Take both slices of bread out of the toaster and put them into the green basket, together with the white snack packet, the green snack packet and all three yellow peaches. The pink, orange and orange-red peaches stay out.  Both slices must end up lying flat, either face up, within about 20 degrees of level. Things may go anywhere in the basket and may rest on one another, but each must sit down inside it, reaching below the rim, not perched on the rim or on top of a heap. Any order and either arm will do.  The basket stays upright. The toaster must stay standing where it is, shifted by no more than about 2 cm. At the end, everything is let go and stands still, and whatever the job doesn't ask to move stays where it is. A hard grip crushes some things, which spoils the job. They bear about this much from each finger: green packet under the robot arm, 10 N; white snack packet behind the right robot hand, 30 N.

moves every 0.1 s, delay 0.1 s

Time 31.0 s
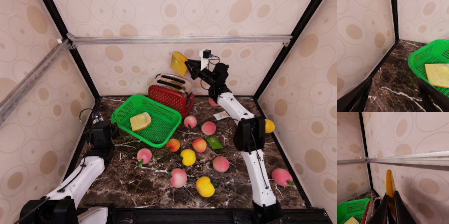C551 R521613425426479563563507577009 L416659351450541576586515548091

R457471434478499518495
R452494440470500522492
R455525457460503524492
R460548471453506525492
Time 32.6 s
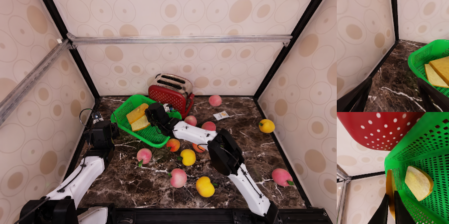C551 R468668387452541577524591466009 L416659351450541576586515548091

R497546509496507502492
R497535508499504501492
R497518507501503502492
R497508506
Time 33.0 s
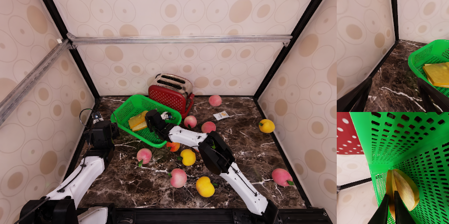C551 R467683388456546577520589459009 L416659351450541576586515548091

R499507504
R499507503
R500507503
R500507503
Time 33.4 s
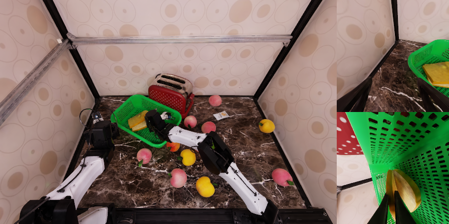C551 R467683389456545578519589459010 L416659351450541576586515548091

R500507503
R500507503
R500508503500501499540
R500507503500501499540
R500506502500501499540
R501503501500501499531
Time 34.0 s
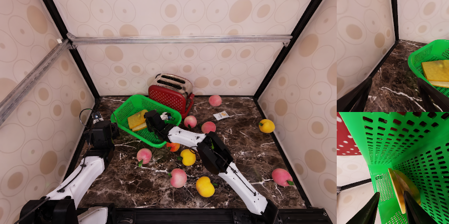C551 R466684389456545578519589459051 L416659351450541576586515548091

R500502501500500500524
R500502501500500500510
R500502501
R500502501
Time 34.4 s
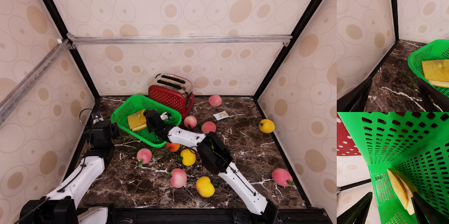C551 R467684389457545578519589459078 L416659351450541576586515548091

R500502501
R504492494
R507483488
R509461485
R509437484
R505412487503501499500
R504396489504503497500
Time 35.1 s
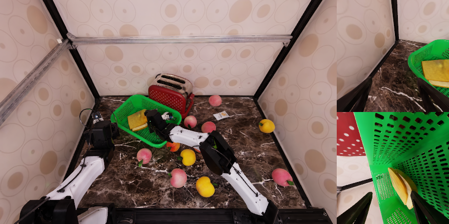C551 R469679387458546578520589458078 L416659351450541576586515548091

R511391493504504493500
R522395494502505488500
R551422497498506481500
R573449499495507475500
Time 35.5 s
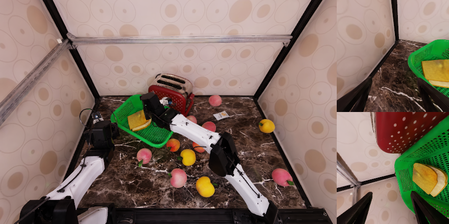C551 R468644387460540583517592464078 L416659351450541576586515548091

R590498501489507467500
R601514507487508465500
R603515506486506466500
R598509503486505468500
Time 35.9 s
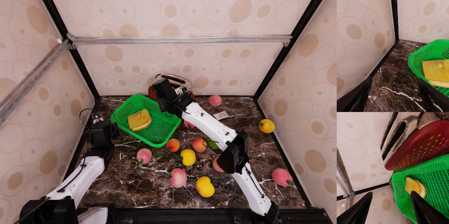C551 R492640390479555581535582454078 L416659351450541576586515548091

R595508500485503469500
R594511497483502470500
R594510496483501471500
R594507496483500473500
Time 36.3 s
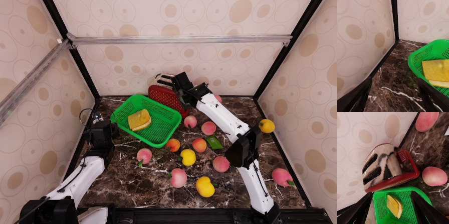C551 R521647395501569572551562440078 L416659351450541576586515548091

R594505496484499475500
R592506496483499477500
R587515496482498478500
R582522497482497480500
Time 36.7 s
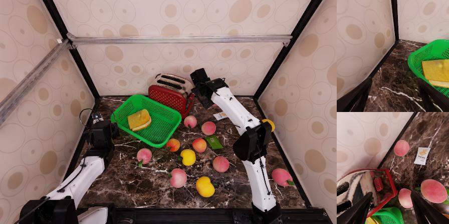C551 R550652399519578560559540430078 L416659351450541576586515548091

R573537499481497482500
R566554501480497483500
R553566503480496485500
R543576504481496486500
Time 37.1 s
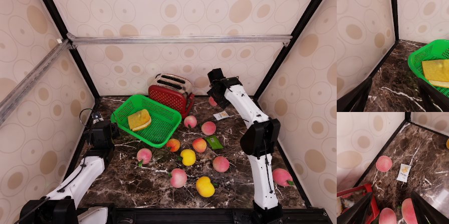C551 R574662401531582548562521424078 L416659351450541576586515548091

R530571504484496489500
R521561504488496491500
R514545504492497493500
R512535502495498495500
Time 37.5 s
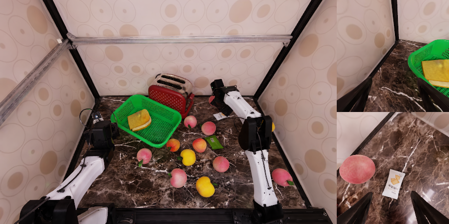C551 R583684404537586536564504423078 L416659351450541576586515548091

R509522499496498496500
R507512496497499496500
R507506495497499497500
R506506493496499497500
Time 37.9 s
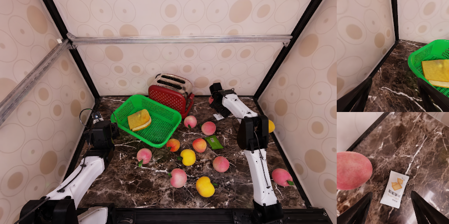C551 R584690406538585536565503424078 L416659351450541576586515548091

R506507492495499497500
R506506492495500497500
R506506491495500497500
R506505491495500497500
R506505492495500497500
R506505492495500497500
R506504492495500497500
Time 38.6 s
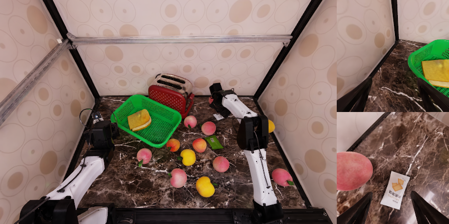C551 R584690406538585536566503425078 L416659351450541576586515548091

R506503492495500497500
R506502492496500497500
R506502492496500497500
R506503491496500497500
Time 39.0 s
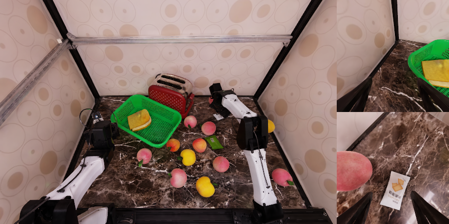C551 R584691406538585536566503425078 L416659351450541576586515548091

R506503491496500497500
R506503491496500497500
R506503491496500497500
R506502491496500497500
R506501492496500497500
R505499494497499498500
R505499494497499498500
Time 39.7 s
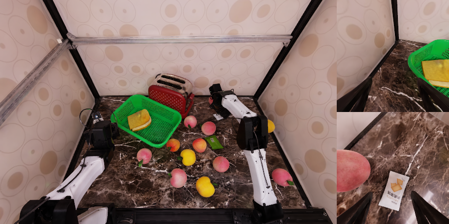C551 R584692405538585535565502424078 L416659351450541576586515548091

R505499494497499498500
R504499494497500498500
R504499494497500498500
R504499494497500498500
R504502494497500498500
R504505495497500498500
R504505495497500498500
R504508495497501498500
R504511495497501498500
R504512495497501498500
R504514495497501498500
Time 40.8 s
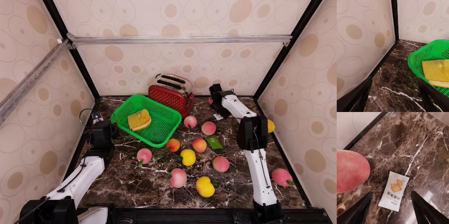C551 R584692405539585535566502425078 L416659351450541576586515548091

R504516494497501498500
R504515494496501498500
R504515494496501499500
R504515495497502499500
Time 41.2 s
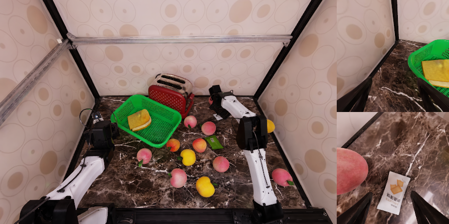C551 R585694405539585535566501425078 L416659351450541576586515548091

R504511496
R504512496
R504515495497502499500
R504515494497502499500
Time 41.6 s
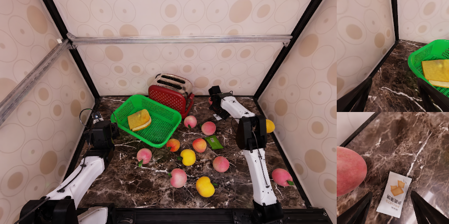C551 R584696406539585535566501424078 L416659351450541576586515548091

R504516493497502499500
R505516493497501499500
R504514494497501499500
R504513495498501499500
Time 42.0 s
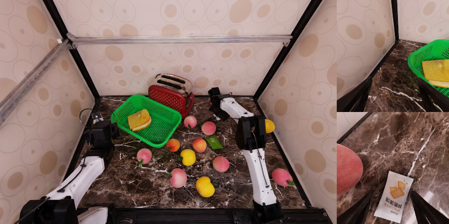C551 R585699405539585534565501424078 L416659351450541576586515548091

R504513495
R504513494497501499500
R504513494497501499500
R503515494497501499500
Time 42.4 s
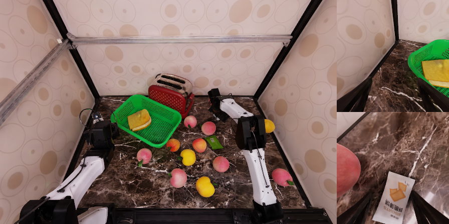C551 R585700406539585535565501424078 L416659351450541576586515548091

R503516494496501499500
R503516493496501499500
R503516492496501499500
R503516492495501500500
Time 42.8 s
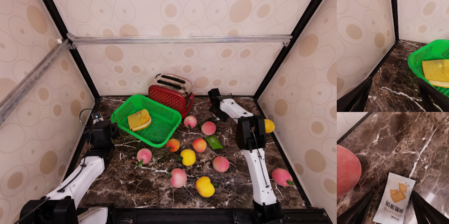C551 R585700406540584536565502424078 L416659351450541576586515548091

R500500500500500500500
hold
hold
hold
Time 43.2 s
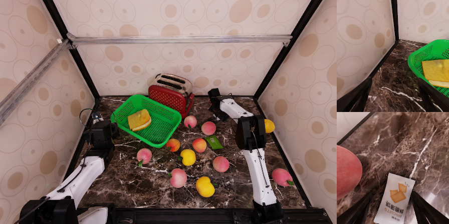C551 R585700407540584537565502424078 L416659351450541576586515548091

R501501498499500500495
R501501498499500500495
R501501498499500500494
R500501498499500500494
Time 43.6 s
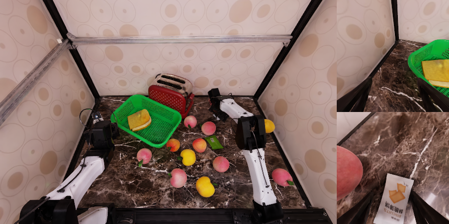C551 R585700407540584537565502424073 L416659351450541576586515548091

R500501498499500500494
R501501498499500500494
R500501498499500500494
R500501498499500500494
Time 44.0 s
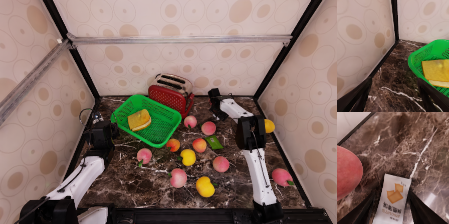C551 R585700407540584537565502424065 L416659351450541576586515548091

R501501498499500500494
R500501498499500500494
R500501498499500500494
R501501498499500500494
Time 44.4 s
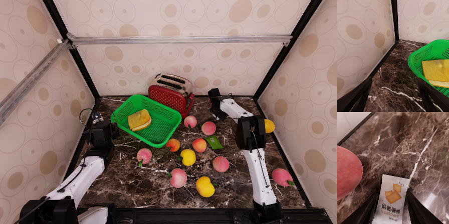C551 R585700407540584537565502424056 L416659351450541576586515548091

R500501498499500500494
R501501498499500500494
R500501498499500500494
R500501498499500500494
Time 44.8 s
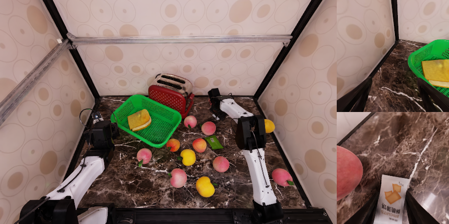C551 R585700407540584537565502424051 L416659351450541576586515548091

R500501498499500500495
R501501498499500500507
R501501498
R501501498
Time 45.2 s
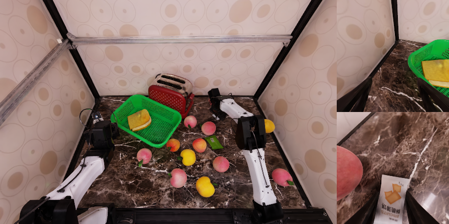C551 R585700407540584537565502424051 L416659351450541576586515548091

R501501498
R500501498
R501501498
R501501498
R500501498
R501501498
R500501498
R500501498
R501501498
R501501498
R500501498
R500501498
R500501498
R500501498
R500501498
R500501498
R500501498
R501501498
R500501498
R500501498
R501501498
R500501498
R500501498
R498488496
R496474495
R490453490500496500500
R486432487501493500500
R472415478503487501500
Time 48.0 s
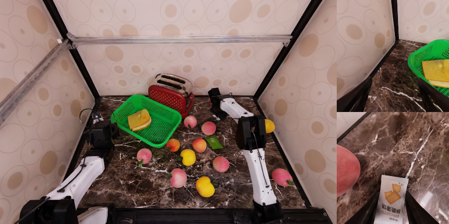C551 R585698404541585534565499424050 L416659351450541576586515548091

R459406469504482501500
R446418456504478501500
R440436449502475501500
R436458445501473501500
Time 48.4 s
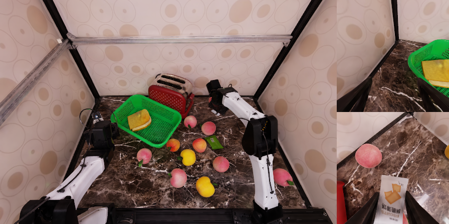C551 R573674395534584542576501436050 L416659351450541576586515548091

R434470448502473501500
R428475455503472501500
R422474463505471502500
R416475474507470503500
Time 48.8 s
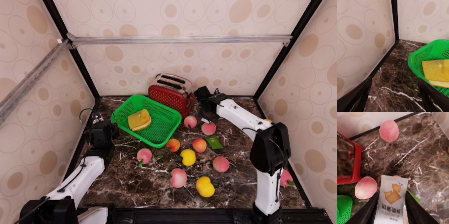C551 R552667376523585547591498460050 L416659351450541576586515548091

R415478480507470503500
R413481490507471503500
R410483500507471503500
R407494511507472502500
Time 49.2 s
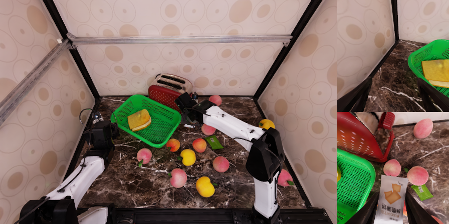C551 R526663369506583555599500489050 L416659351450541576586515548091

R409508513505472501500
R418527516504474500500
R424538518504475500500
R438547521504477501500
